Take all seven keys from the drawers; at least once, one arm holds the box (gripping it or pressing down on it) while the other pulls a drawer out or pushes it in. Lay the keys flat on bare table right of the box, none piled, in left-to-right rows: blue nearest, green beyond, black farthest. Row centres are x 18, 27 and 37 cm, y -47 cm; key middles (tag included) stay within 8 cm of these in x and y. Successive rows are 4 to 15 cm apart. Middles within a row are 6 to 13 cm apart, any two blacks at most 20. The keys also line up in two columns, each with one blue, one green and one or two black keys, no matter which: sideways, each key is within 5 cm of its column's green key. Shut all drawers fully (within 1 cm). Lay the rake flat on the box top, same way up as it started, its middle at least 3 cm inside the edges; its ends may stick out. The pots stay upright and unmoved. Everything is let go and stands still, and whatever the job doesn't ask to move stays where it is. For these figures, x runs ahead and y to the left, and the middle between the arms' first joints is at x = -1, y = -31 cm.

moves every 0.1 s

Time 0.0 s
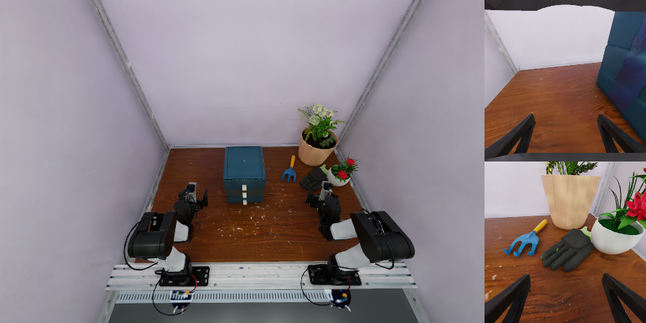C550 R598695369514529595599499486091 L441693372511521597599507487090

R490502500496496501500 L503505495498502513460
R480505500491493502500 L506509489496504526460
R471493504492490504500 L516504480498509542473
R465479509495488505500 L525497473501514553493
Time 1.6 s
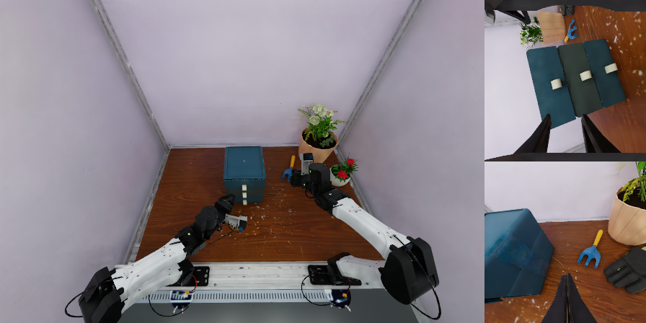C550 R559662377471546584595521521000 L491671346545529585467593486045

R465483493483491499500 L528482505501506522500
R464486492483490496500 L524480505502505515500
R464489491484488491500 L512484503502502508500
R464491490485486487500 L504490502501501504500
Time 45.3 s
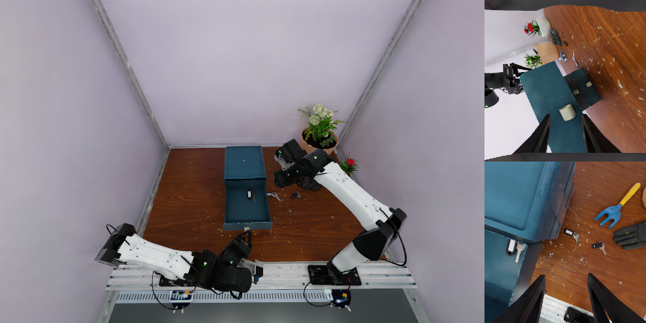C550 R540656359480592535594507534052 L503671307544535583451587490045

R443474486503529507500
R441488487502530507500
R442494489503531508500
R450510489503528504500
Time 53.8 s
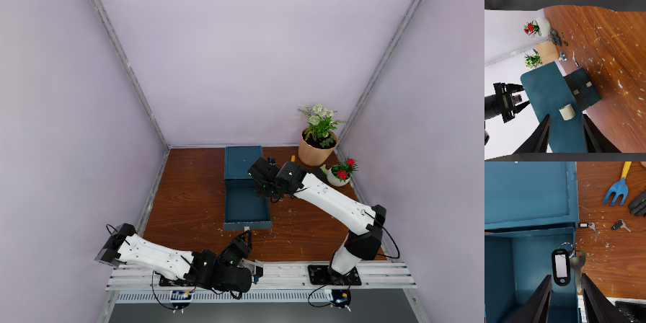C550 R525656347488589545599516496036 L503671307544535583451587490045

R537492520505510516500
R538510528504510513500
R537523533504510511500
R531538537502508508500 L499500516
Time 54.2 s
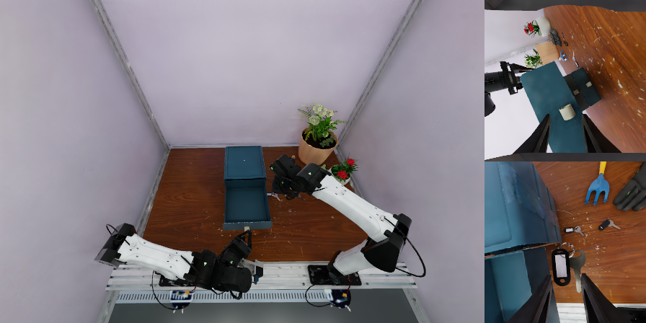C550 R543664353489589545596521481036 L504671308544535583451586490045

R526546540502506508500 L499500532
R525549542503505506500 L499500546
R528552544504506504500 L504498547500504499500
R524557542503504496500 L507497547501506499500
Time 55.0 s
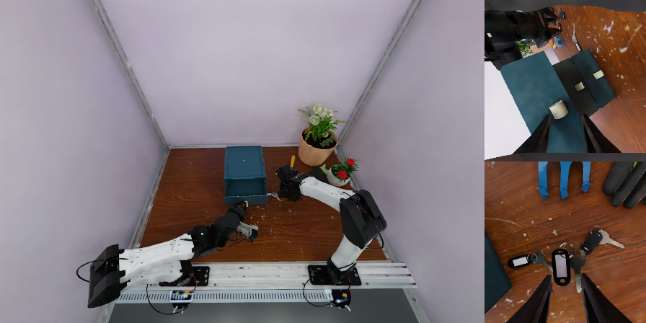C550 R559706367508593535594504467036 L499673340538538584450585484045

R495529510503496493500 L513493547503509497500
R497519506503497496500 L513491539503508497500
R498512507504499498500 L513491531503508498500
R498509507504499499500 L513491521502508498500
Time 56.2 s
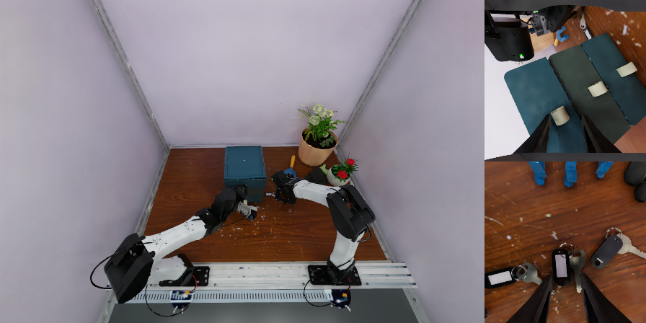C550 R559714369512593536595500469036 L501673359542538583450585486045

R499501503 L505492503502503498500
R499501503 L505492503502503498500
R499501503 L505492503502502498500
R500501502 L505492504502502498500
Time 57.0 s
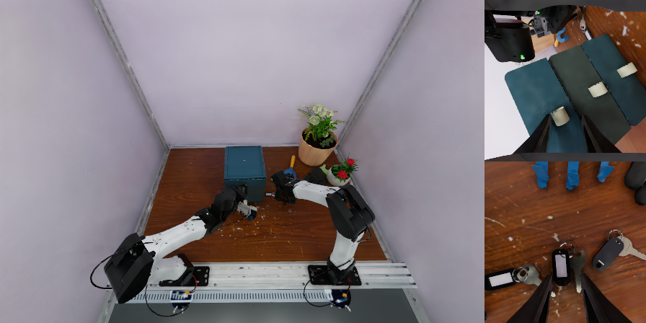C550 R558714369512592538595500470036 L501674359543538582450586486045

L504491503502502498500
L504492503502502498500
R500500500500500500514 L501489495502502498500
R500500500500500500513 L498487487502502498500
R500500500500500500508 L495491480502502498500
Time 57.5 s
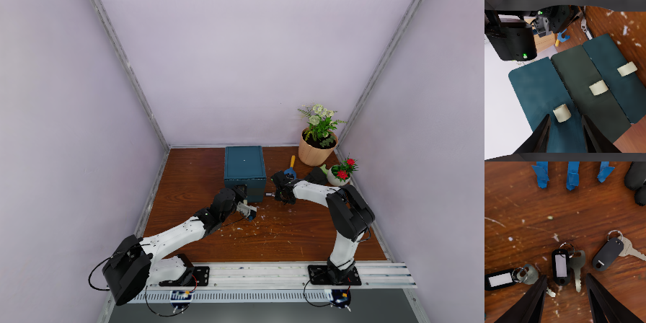C550 R558714369512592538595500470049 L500671357543536582451586488045

L493498476
R500493500 L493523479
R500487500 L494540485
R500481500 L494545492
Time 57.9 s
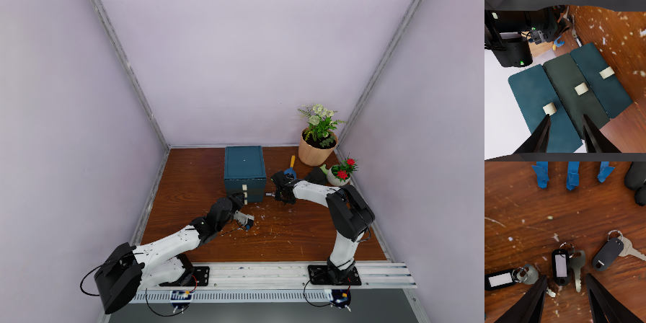C550 R559714369512592538595500470049 L498680350544539581448585487045

R499474500 L497538498502499497500
R499475502 L501516502504499495500
R498477503 L503498504505500493500
R498481503 L505484505506500492500
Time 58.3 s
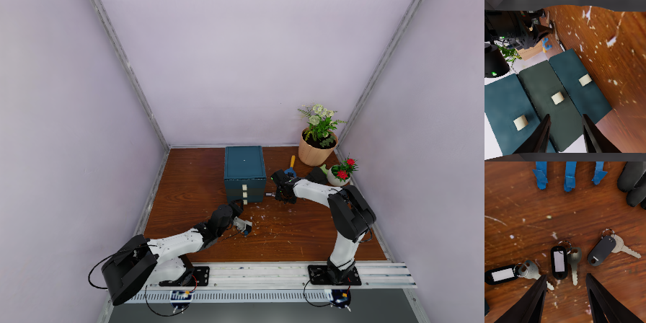C550 R559712368513592536595498470049 L497689349543540581447584486045

R498483503 L504486503504500494500
R497483504502500502500 L503491501503500496500
R497485505503500502500 L502494500502500496500
R498488503 L502494501502500496500
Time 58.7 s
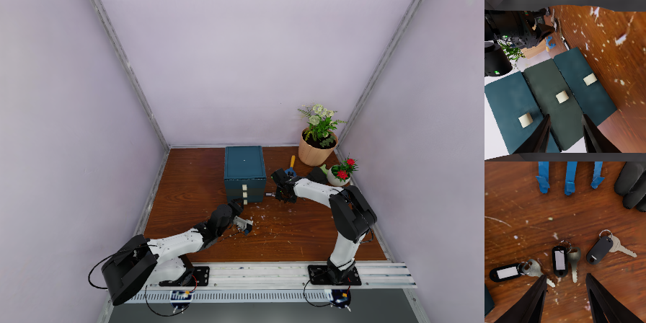C550 R559710369513592536595498470049 L497688350543538582449585487045

R498490502 L501494501502500497500
R498490502 L501495501501500497500
R498490502 L502495500501500497500
R499490502 L502495500501500497500
R499490502 L502495500501500497500
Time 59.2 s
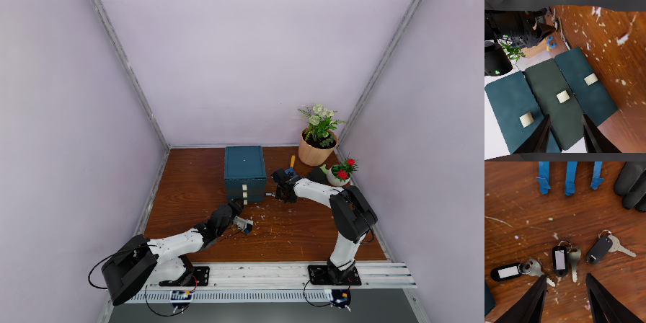C550 R559710369513592537595499470049 L497688350543538582449585488045

R498491502 L501496501501500497500
R499493502 L501496501501500497500
R499494502 L501496500
R499494502 L502496500
R499494502 L502496500
R499494502 L501496500
R499494502 L502496500
R498495502 L502496500
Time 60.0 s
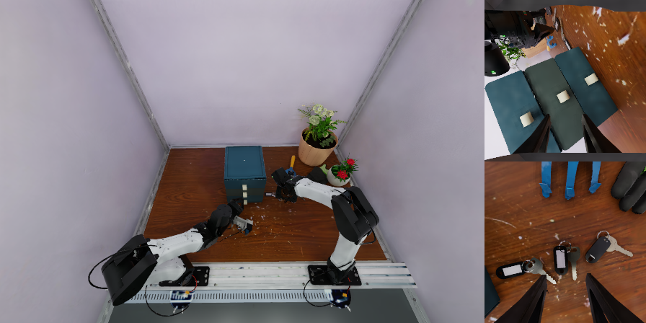C550 R559708369512592538595499470049 L497687350543538582450585488045

R499497502 L502496500
L501496500
L501496500
L501496500
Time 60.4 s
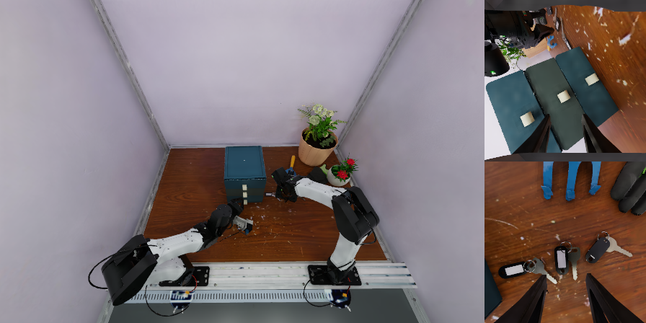C550 R558708369512592538595500470049 L497687350544537582450586488045

L501497500
L501497500
L506500509
L510503519
L513505525
L515499526503501497500
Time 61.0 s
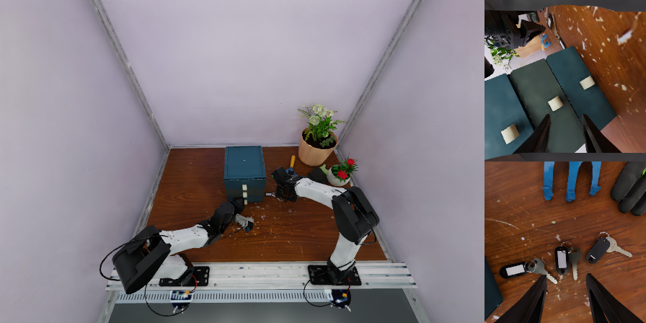C550 R558708369512592538595500470049 L498692355541540582448584484045

L516491522505503496500
L515489518505503496500
L512489513504503497500
L509490508503503497500
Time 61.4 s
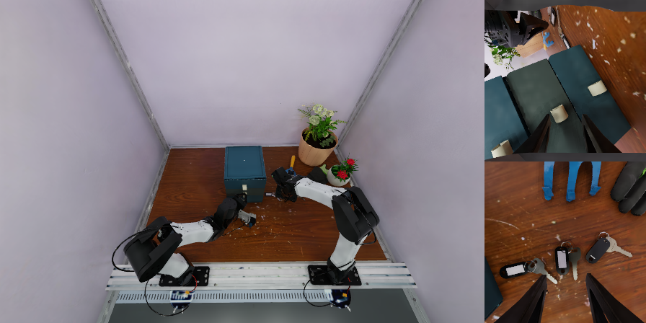C550 R558708369512592538595500470049 L501692359542538582450586486045

L506491505503502498494
L505493504502502499494
L505494504502502499488
L505494504502502499488
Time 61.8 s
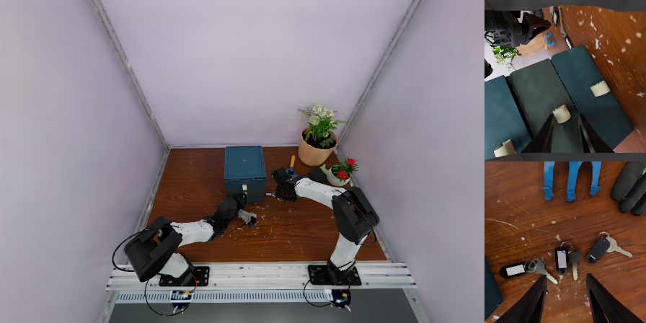C550 R558708369512592538595500470049 L501691359543537582451586487033

L504494504502502499488
L504495503502502500488
L503497503501502500488
L502498503501501501488
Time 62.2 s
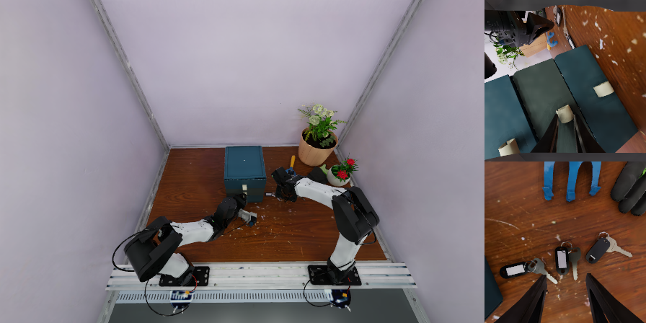C550 R558708369512592538595500470049 L502690359544536582452587488023

L502498503501501501494
L502498503501501501494
L502498503501501501494
L502498503501501501504
L502498503
L502498503
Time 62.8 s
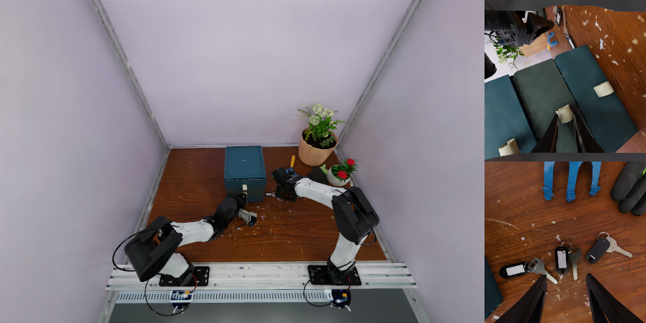C550 R558708369512592538595500470049 L502690359544536582452587488023

L502498495
L502498488
L502498478
L501499470
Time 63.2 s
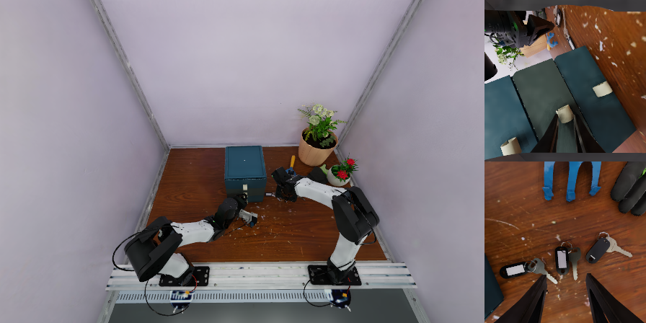C550 R558708369512592538595500470049 L503690358543536583452587487023

R495492493496496507500 L499499459
R490484486492492514500 L499499454
R492469479492487519500 L499498452
R498459476493485522500 L499498452
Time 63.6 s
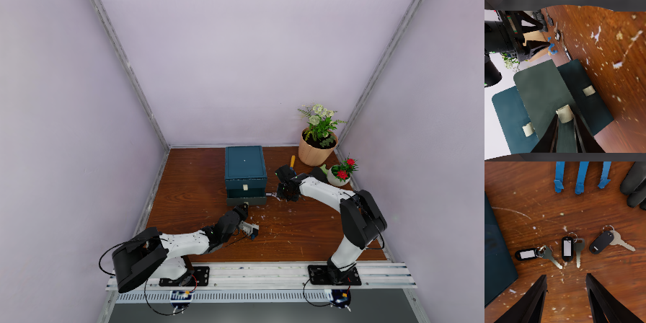C550 R556702367497594534597511477049 L504691344544537582451586488023

R496451469495478515500 L498498453
R492452462497470506500 L496498454
R472454459499459499500 L495497456
R456452461502451495500 L493497457501497498500
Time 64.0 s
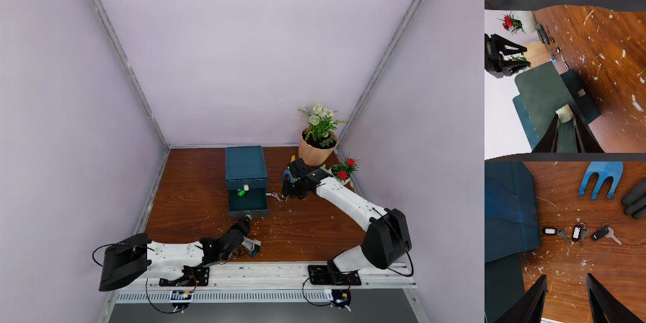C550 R553683359480592533598519505049 L505691328546537580449585490022

R450459464503447491494 L492497458501496498500
R454468465504447488494 L491497459501495497500
R462483467503447484488 L491497468501494497500
R464495470502446481488 L490496477501493497500
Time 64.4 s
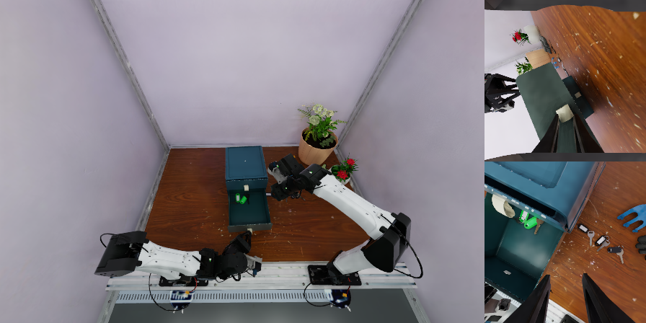C550 R535668351471592528582509557037 L506691314548537579448585492022

R463506473502444479490 L490496484501493497500
R463511475502442478500 L491496486501493497500
R462514479503442478500 L491496493501493497500
R461515483504443479500 L491496499501493496504
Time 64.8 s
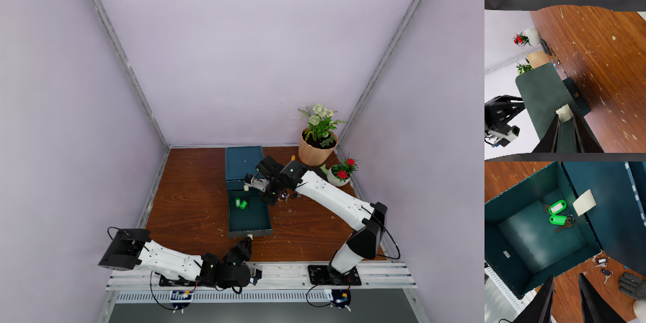C550 R518668345475596516537494593030 L506691309548538579448585491021

R462518491504451482500 L491496503501494496500
R463519497503458485500 L492496503502494496500
R470518503502470489500 L492496503502494496525
R474517506502479493500 L492496503502494496525
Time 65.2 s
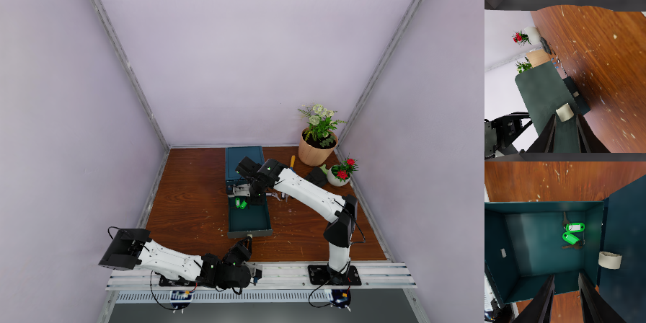C550 R504670345480597513497487599030 L506690309547537580449585491037

R487515503500488495500 L493496502501495497516
R494512500499493496500 L493498501501496498500
R498511498498497496500 L494499501501497498500
R499511498498498497500 L494499501501497499500
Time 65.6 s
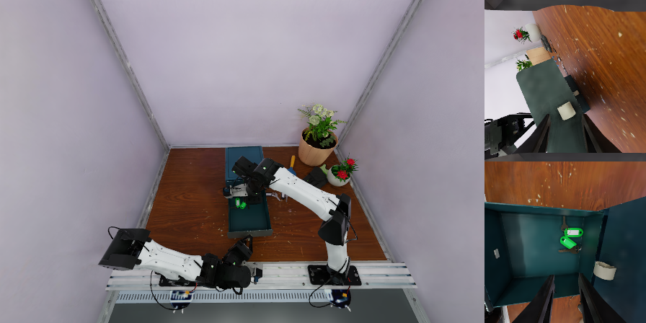C550 R502670346480597513490485598030 L505690309546536581450586490046

R498512498498499497500 L494499501
R499513498497499496500 L494499501501498499500
R499513497497499496500 L494500501501498499500
R498513497497499497500 L494500501501498499500
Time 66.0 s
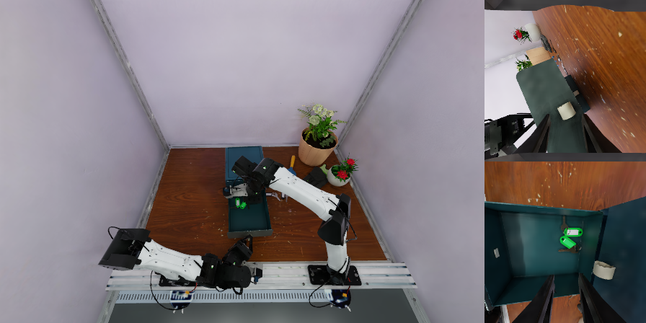C550 R502670346481597513490484598030 L505690309546536581450586490046

R498513498497499497500 L494500501501498499500
R498513498497499497500 L494500501501498499500
R498513498497499497500 L494500501501498499500
R498513498497499497500 L494500501
R498513498497500497500 L494500501
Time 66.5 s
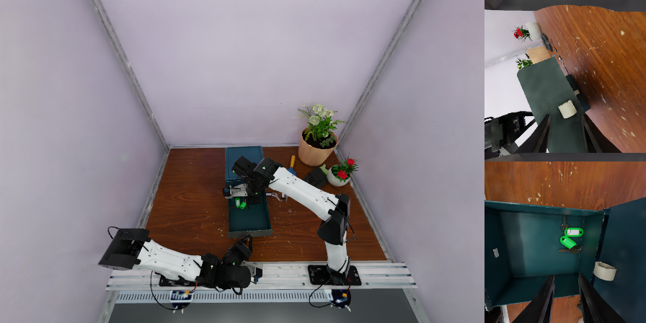C550 R502671346482598513489485598030 L505689309545536582451587489046

R498511497498500498500 L495502501
R499507497 L496503501
R499503497 L497504500
R500504498 L497504500
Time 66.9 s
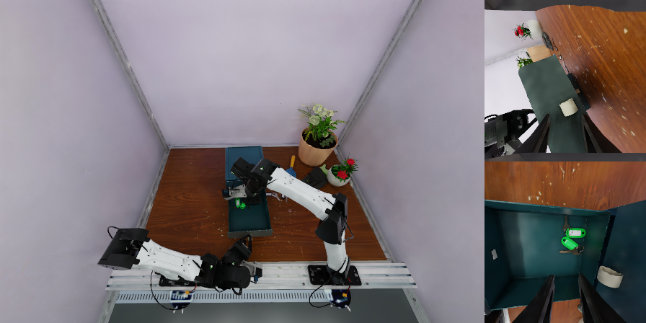C550 R502672346483598512489486598030 L505688309545535582452587489046

R500504498 L497504500
R500503498 L497504500
R500504498 L497504500
R500504498 L498504500
R500503498 L498504500
R500503498 L498504500
R500504498 L498504500
R500504498 L498504500
R499500497503480497510 L498504500
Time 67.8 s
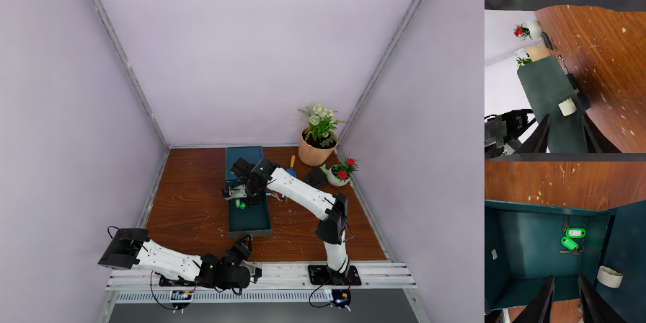C550 R502672346483598512487486598032 L504689309545535582451587489046

R498497495508459494510 L498503500
R496492493512445493506
R494489492514440492500
R494488494516438490500
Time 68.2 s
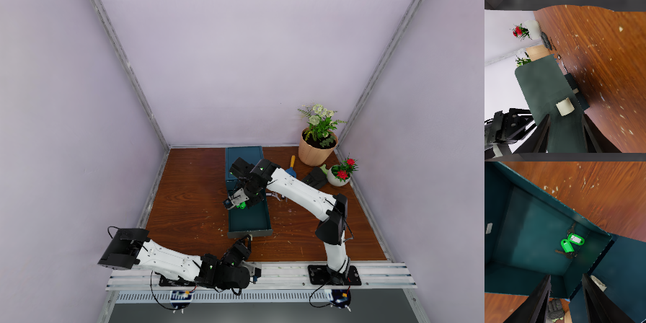C550 R499670344482597514443478579040 L504689309545535582451586489046

R494487497518438489500
R496491502520441485500
R498496506523444481500
R499512511520461479500
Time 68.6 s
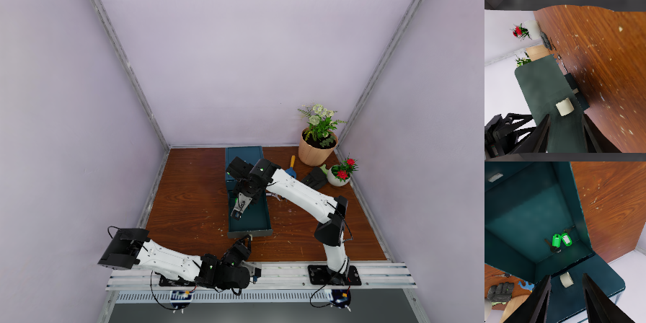C550 R496665342482596523408475531040 L504689309545535582451586489046

R500524514517476479500
R502534520514491480500
R505539525512500482500
R509541526511505484500
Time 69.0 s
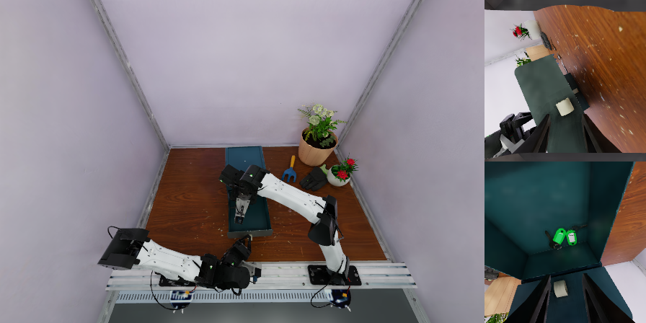C550 R496674346496594533402490516040 L504689309545535582451586489046

R510540526510507486500
R510536522509508489500
R508533520508508491500
R509531513505507492500
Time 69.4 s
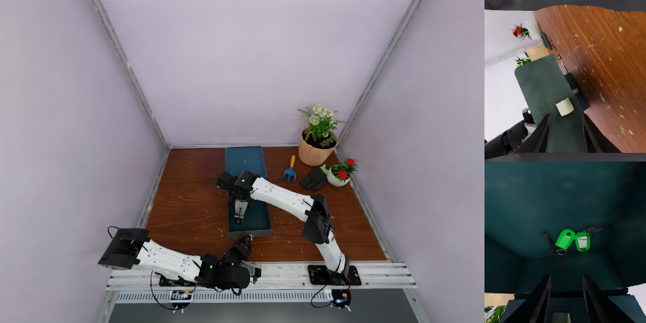C550 R498685352507591540402499520040 L504689309545535582451586489046

R510530508503505493500
R509523504501504495500
R508515503501503496500
R505509503501503498500
